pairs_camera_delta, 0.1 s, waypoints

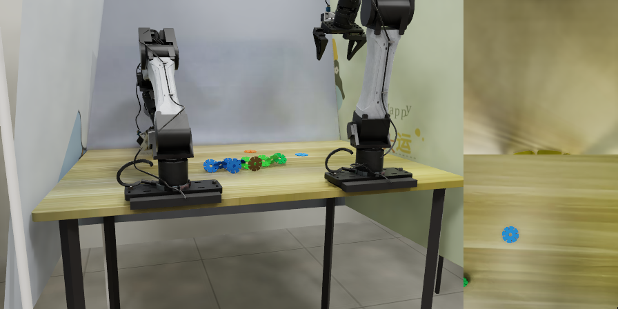R 299 -288 1159, -10 79 60, 97 -5 24, 94. L -178 -7 1223, 36 93 -4, 52 -17 84, 38. Camera 262, 0 -98 -21

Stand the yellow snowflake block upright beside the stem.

R: position x=+0 y=+0 z=+0 grip=+1 | L: position x=-2 y=+1 z=-5 rotation rx=-1.5 ry=-0.2 rz=+1.2 grip=-5
